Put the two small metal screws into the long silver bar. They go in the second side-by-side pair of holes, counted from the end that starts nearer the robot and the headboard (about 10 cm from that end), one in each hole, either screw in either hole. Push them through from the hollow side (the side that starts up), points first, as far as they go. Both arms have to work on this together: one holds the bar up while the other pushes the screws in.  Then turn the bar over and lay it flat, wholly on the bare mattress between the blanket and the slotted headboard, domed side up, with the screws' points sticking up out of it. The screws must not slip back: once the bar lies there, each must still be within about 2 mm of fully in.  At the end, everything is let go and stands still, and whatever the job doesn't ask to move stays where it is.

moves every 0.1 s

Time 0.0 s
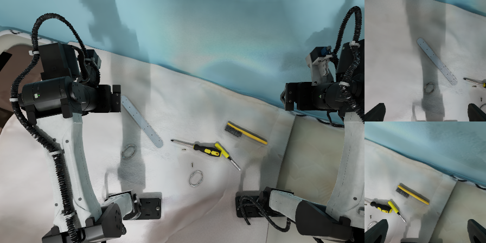C568 R578638327496589546600503503094 L443638325502590544600499499094

L512511497499508502460
L524523495498516504460
L539538491497527507460
L548542489498534510461
L551544490500539511471
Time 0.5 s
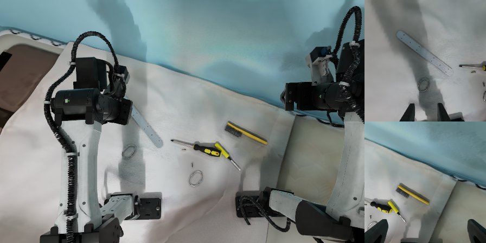C568 R578638327496589546600503503094 L456652321509593535596501471021

L551545492501540512490
L550546494501540512500
L551547495501540511500
L551546496501540511500
L551549496501540511500
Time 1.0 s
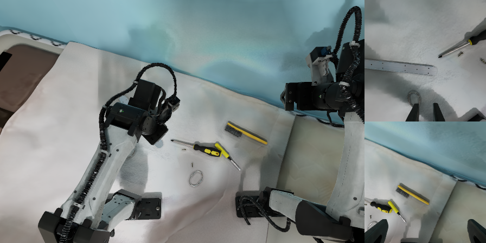C568 R578638327496589546600503503094 L479673315513596523566509425016

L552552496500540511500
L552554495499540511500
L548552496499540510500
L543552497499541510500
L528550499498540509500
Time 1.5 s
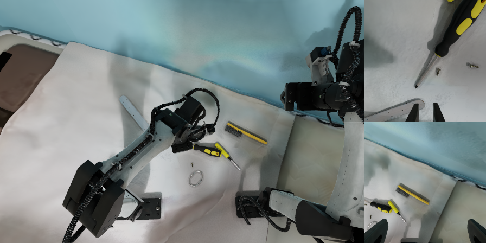C568 R578638327496589546600503503094 L498695311509599511518510402016

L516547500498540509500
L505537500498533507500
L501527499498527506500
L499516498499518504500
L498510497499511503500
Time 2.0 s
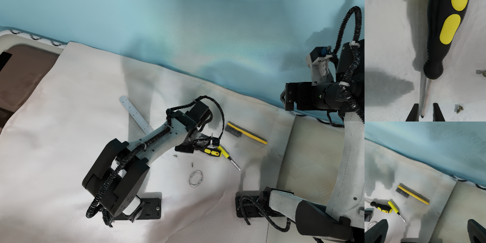C568 R578638327496589546600503503094 L502705313506599508485509402016

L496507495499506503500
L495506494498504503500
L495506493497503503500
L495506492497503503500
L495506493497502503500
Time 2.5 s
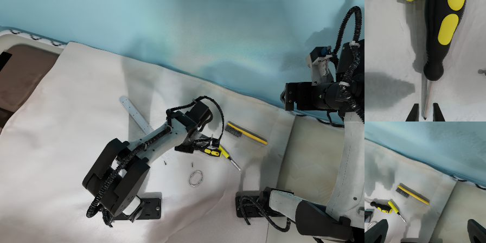C568 R578638327496589546600503503094 L502706313506599508481509402016

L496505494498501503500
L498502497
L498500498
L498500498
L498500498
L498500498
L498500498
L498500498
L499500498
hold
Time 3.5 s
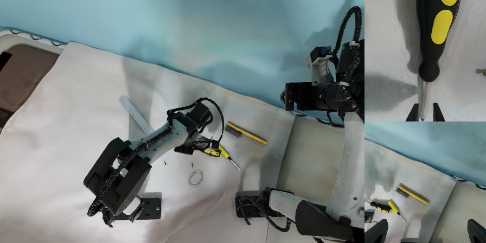C568 R578638327496589546600503503094 L501707312505600507480508402016

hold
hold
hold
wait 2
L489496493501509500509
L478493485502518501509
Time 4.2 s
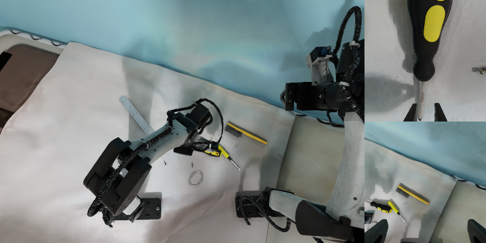C568 R578638327496589546600503503094 L499708310503600506476506403022

L464487475504532502505
L458480472507542501500
L461486476507546501500
L467495479506547502500
L480504489504540503500
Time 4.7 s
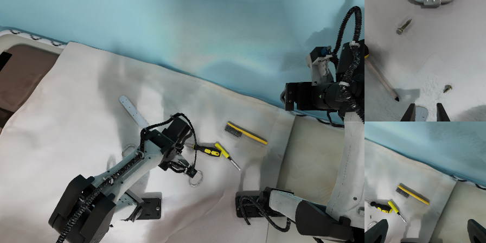C568 R578638327496589546600503503094 L484705299504599510436510424024

L490507495504532502500
L498503502503521500500
L502500506504512498500
L505496509505506497500
L505496509505503497500
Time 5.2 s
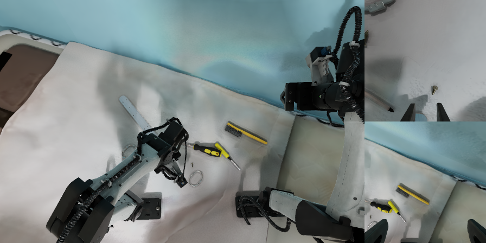C568 R578638327496589546600503503094 L482707296502600508421507440024

L504496509504502497500
L504496509504502497500
L504496508504501497500
L503497506503500497500
L503497504502500498500
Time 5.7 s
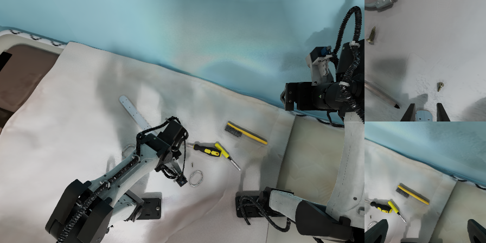C568 R578638327496589546600503503094 L483706298505599511420510441024

L501499501
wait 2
L500502494499497499500
L499504489499494500500
L497509487496495502500
L496512489494495503500
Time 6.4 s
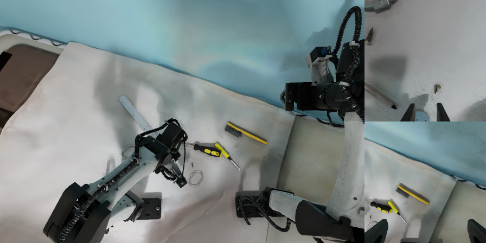C568 R578638327496589546600503503094 L482707297505599511421511439024

L497511492494496503500
L496512491494497504500
L496512491494498504500
L497510492495498504500
L497510492494498504500
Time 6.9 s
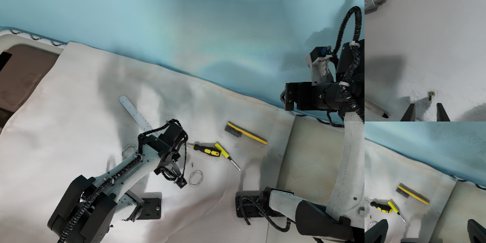C568 R578638327496589546600503503094 L481710296501600507422505438024

L497509492495498504500
L497510492494498504500
L497509492495498504500
L497509492495499504500
L497508493495499503500
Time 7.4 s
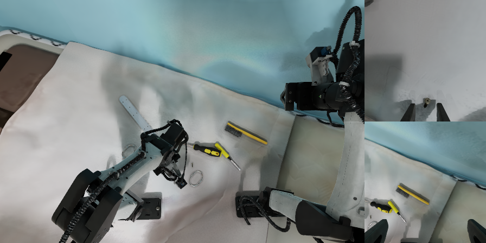C568 R578638327496589546600503503094 L480712294499600503422501437024

L497507493496499503500
L498506494496499503500
L498505494497499502500
L498505494497499502500
L498504494497499502500
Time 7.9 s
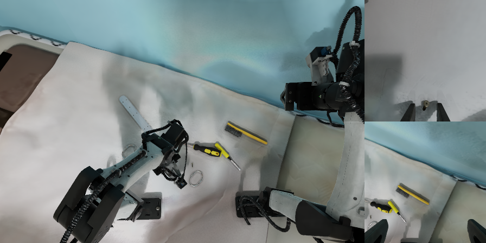C568 R578638327496589546600503503094 L480712294498600502422500437024

L498504494497499502500
L498504494497499502500
L498503495498499502500
L499501496
L499500498
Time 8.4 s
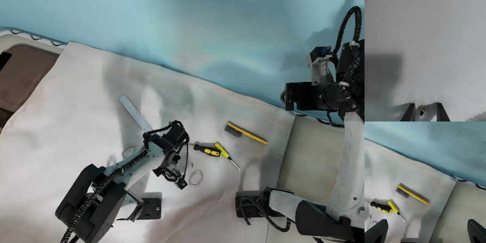C568 R578638327496589546600503503094 L480713293497600500423498437024

L499500498
L498500499
L498500499
L498500499
L498500499
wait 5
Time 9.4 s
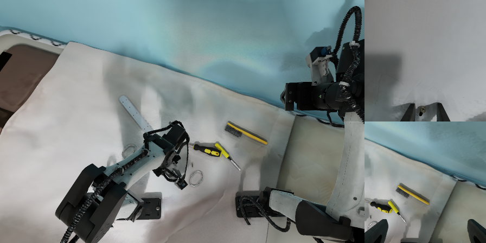C568 R578638327496589546600503503094 L480713293497600500423497436024

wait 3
L499500504500501500500
L499500507499502500500
L500500510499503500500
L500500513499503500500
L500500515501503500500
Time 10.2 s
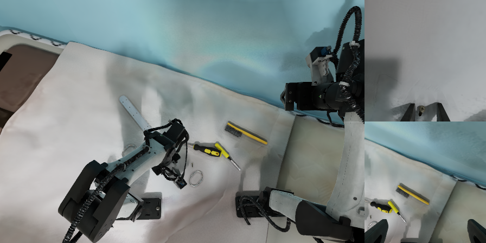C568 R578638327496589546600503503094 L480713293496600496421494439024

L500500514502502500500
L501500513503502500500
L500502511
L499504510502500501500
L499505509
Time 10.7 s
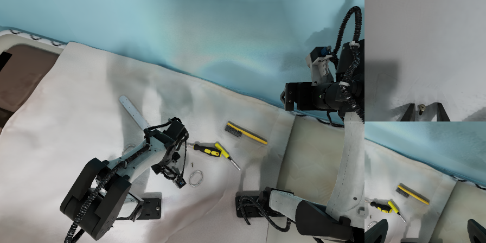C568 R578638327496589546600503503094 L479713293496600495420493440024

L499507508501500501500
L499507508
L499507508
L499507508
L499507509
L499507509
L499507508
L499507508
L499507508
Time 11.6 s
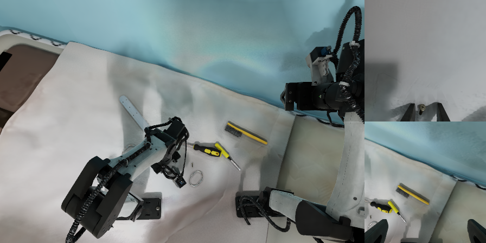C568 R578638327496589546600503503094 L479713293495600494420492441024

L499504504501500501488
L499502499499500501488
L498502498498500501480
L496502496498500502486
L496502496
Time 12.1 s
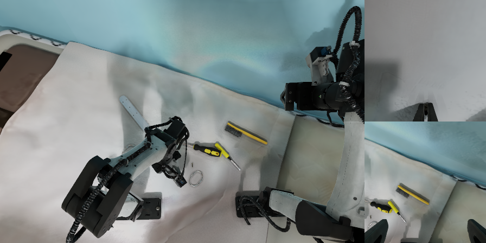C568 R578638327496589546600503503094 L480713294496600494420494440005

L496502496
L496502496
L499493499498491502496
L502484502499482501496
L507474508500470501496
L515465517503462499496
L527469530505457498496
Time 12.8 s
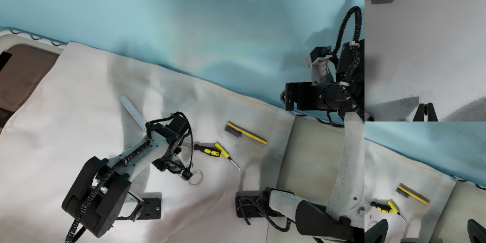C568 R578638327496589546600503503094 L482708296495600493438492422005

L534476536504455497495
L542486542503453497495
L546492544503453497495
L550493546504453496495
L551492548504453495495
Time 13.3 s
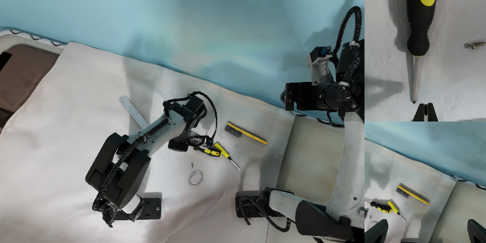C568 R578638327496589546600503503094 L496704313498600496487496401005

L549493547505452495495
L547495545505452495495
L535503531504452495495
L524510521504453496495
L514517513505453496495
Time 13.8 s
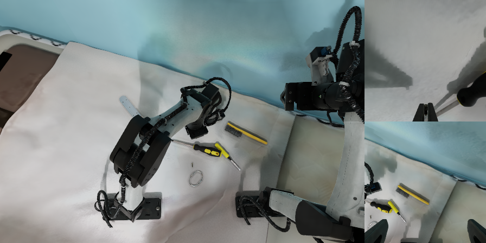C568 R578638327496589546600503503094 L508707324500600498541498409005

L514521514507453496495
L513520513508460495495
L512518513508467496495
L511512513507478496495
L511508514506487496495
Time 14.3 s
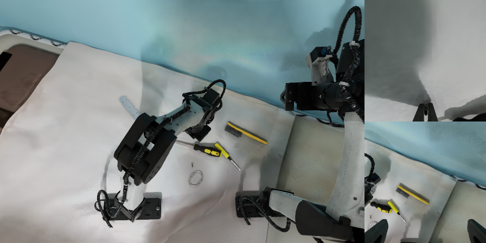C568 R578638327496589546600503503094 L509712323499600500574500433005

L510506512506493497495
L509506512505496497495
L509506512505497497495
L509506512505498497495
L509506512505498497495
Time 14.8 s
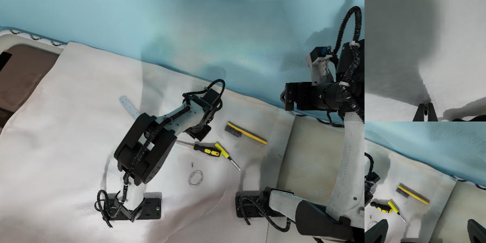C568 R578638327496589546600503503094 L509712323499600500577500436005

L509506512505499497495
L509505512505499497495
L509505512505500497495
L505503506503500498514
L501500500500500500507
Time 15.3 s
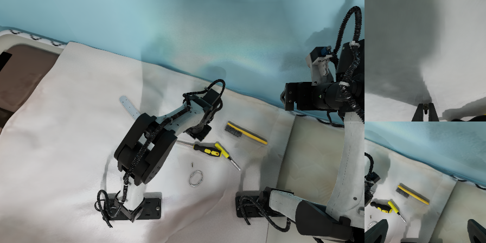C568 R578638327496589546600503503094 L509712323499600500577500436011

L501495502501500499500
L500491505503499498500
R488510500498503501460 L501484505502499498513
R477520500496507502460 L500478503501499499513
R461534500494512504460 L500469504506493499508
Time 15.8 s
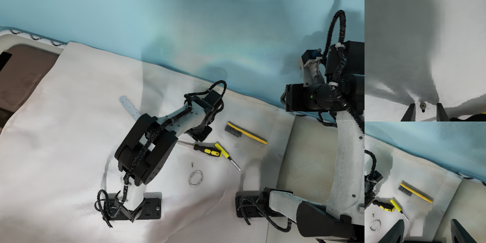C568 R572643327495591540600504503050 L509712322498600499577501436024

R454537500495517504470 L501459506512486499500
R452538501497522504480 L495449507521477497535
R453538504498525504495 L488443506527471497535
R454539506498528505500 L467452502530466497518
R453541508497528505500 L452463505532463497500
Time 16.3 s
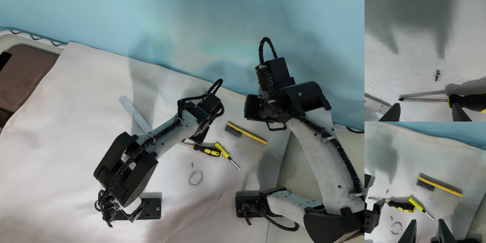C568 R550661325496595530599508486026 L502700320494598520591513461059

R451545509495528505500 L437473506534462497500
R449548509494528505500 L433475510536462497500
R449548507495528505500 L436477515538461496500
R448548506495527505500 L441479517539461496500
R448549505494526505500 L459491518540462496500
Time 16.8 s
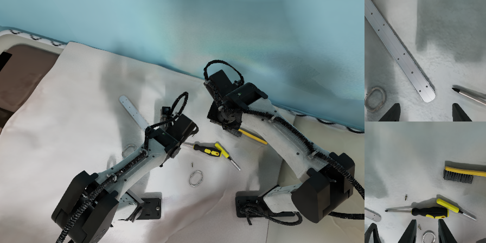C568 R528681326498598520591510460026 L476699316476586545597521510059

R447549505494525505500 L472502518540462496500
R453549504493525505500 L486511519540463496500
R456546503493524507500 L496516519540464495500
R469541503493523508500 L501509519536470494500
R478537503494522508500 L502501518532476493500
